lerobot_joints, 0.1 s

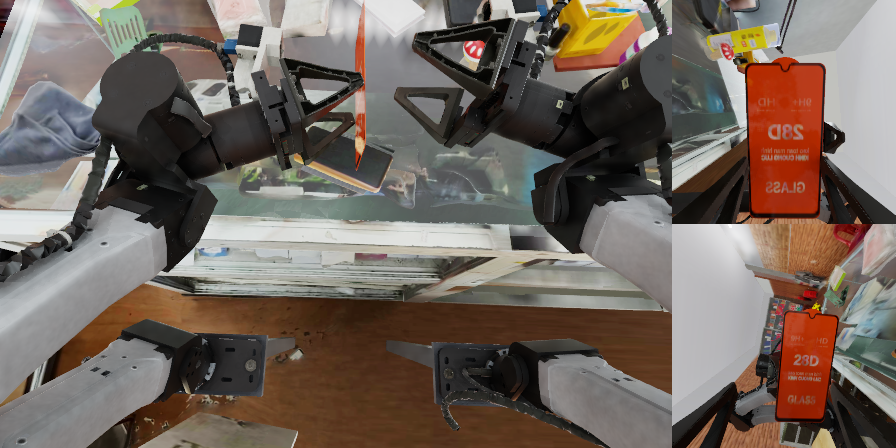R joints 5 76 32 53 -67 87, 296 -48 275, 30 95 6, 21 0 -98, 93. L joints -15 70 28 40 53 -82, 283 18 243, 38 -92 -2, -10 -7 99, 73. Camera 50 20 556, 30 1 -95, 4 -100 0
{"right_j1.pos": 5.0, "right_j2.pos": 75.6, "right_j3.pos": 32.1, "right_j4.pos": 52.8, "right_j5.pos": -66.9, "right_j6.pos": 87.3, "right_grip.pos": 99, "left_j1.pos": -14.9, "left_j2.pos": 70.0, "left_j3.pos": 27.8, "left_j4.pos": 40.3, "left_j5.pos": 52.7, "left_j6.pos": -81.6, "left_grip.pos": 78}

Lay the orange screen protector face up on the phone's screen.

{"right_j1.pos": 5.2, "right_j2.pos": 75.8, "right_j3.pos": 32.2, "right_j4.pos": 54.9, "right_j5.pos": -65.2, "right_j6.pos": 87.2, "right_grip.pos": 100, "left_j1.pos": -15.3, "left_j2.pos": 69.2, "left_j3.pos": 27.6, "left_j4.pos": 50.0, "left_j5.pos": 53.3, "left_j6.pos": -83.7, "left_grip.pos": 74}
